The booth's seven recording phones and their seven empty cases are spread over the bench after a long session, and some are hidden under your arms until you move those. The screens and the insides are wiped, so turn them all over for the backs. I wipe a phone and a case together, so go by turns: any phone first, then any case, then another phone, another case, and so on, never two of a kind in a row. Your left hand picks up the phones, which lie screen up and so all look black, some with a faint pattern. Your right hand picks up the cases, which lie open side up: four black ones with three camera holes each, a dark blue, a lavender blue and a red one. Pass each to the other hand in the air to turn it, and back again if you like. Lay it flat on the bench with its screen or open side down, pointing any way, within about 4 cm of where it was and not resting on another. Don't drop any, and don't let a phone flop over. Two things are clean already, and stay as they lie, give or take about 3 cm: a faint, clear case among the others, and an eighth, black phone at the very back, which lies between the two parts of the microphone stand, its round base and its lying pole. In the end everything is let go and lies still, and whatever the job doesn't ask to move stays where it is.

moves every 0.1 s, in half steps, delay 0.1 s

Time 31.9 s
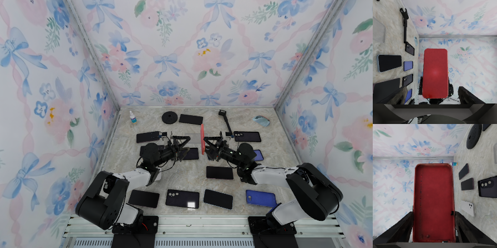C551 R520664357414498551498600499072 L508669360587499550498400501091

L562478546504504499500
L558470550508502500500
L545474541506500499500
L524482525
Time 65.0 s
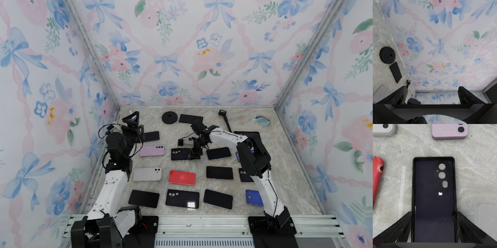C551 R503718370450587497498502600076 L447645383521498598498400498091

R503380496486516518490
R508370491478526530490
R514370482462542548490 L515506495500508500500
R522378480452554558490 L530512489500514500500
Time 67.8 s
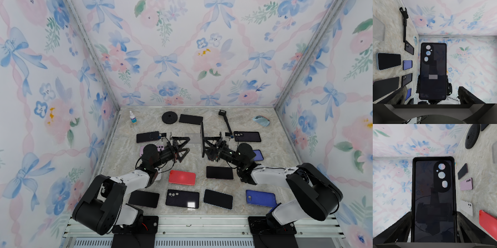C551 R519664357414499551498600499076 L508667359587498550497400500091

hold
hold
hold
hold
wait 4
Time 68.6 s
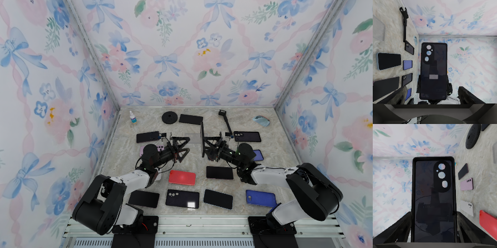C551 R519664357414499551498600498076 L508667358587498550498400500091

hold
hold
R500496500
R500496500
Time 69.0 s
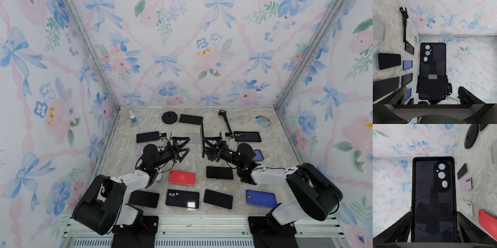C551 R519665357414500551499600498076 L508667358587498550498400500091

R500496500 L511500508
R500496500 L521500516500498500500
R500496500 L543500532
R500496500 L557492552504492499500
R500496500 L552480557509490498500
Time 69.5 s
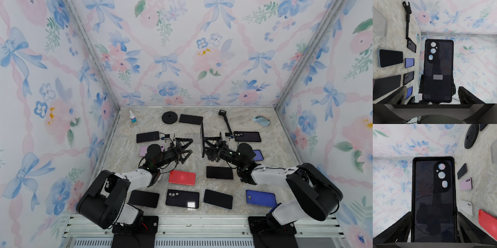C551 R519665357414500551499600498076 L513671359588501548499400504091

L539476550509488496500
L517476538509488496500
L507476528509490498500
L500478520507492497500
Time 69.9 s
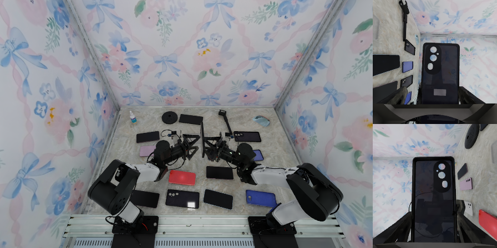C551 R519665357414500551499600498076 L519671364587501549499400503091

L499478518507494497500
L499480516505496497500
L501480514505496497500
L508482520505496497500
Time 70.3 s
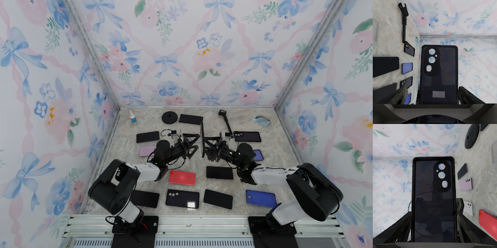C551 R519665357414500551499600498076 L519670365586500550499400501091

L516492523
L524498525
L528502524
L519500516
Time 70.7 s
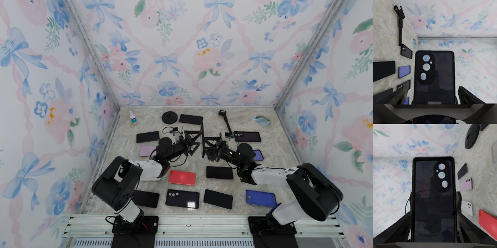C551 R519665357414500551499600498076 L522668369586498552498400499091

L509500508
hold
hold
hold
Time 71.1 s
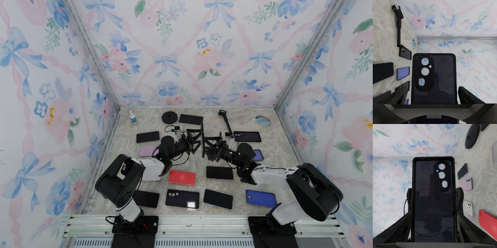C551 R519664357414500551499600498076 L523668370585498552498400499091

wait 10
L502502500498500502460
L502502500498500502460
L500504500498500502460
L500504500498500502460
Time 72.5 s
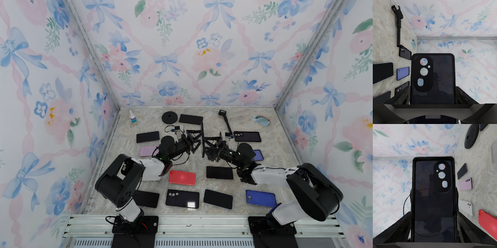C551 R519665357414500551499600498076 L523668370585497552498400499076

L500504500498500502460
R500498500502500502516 L500504500
R500498500502500502516 L500504500
R507498497502500500515 L500504500
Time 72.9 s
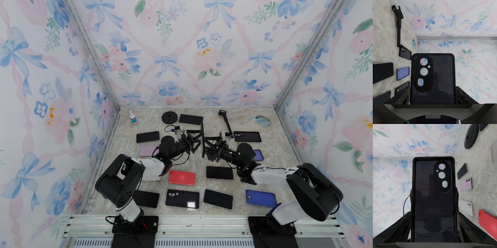C551 R519664357414500551499600498084 L524668370585499552498400500076

R515504497 L500494500
R543504490 L497500504507500507490
R572506483 L497506507512500514490
R585508479 L487526514523498539490
